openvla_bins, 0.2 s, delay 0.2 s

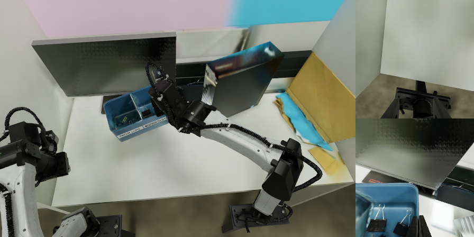R -51 -88 750, -28 -45 85, 92 -37 10, 3. L -385 172 716, -5 36 93, 96 -24 14, 40. Camera 889, -1 -51 -86

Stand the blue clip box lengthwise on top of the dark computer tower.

153 112 105 132 126 128 0 128 128 128 128 128 128 110
